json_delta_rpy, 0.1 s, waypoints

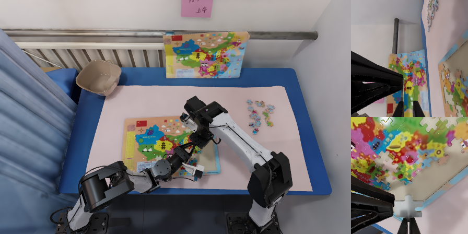R 306 -144 122, 0 1 -100, 70 -71 0, 4. L 299 -112 104, 70 -72 0, 1 1 -100, 12. Camera 24 -48 904, 45 1 -89, 0 -100 -2

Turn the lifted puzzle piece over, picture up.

{"right": {"position": {"x": -3.2, "y": 2.0, "z": -6.4}, "rotation": {"roll": -0.7, "pitch": 0.0, "yaw": 0.9}, "grip": 0.00}, "left": {"position": {"x": 0.7, "y": -0.5, "z": 0.3}, "rotation": {"roll": -0.7, "pitch": 0.0, "yaw": 0.2}, "grip": 0.12}}
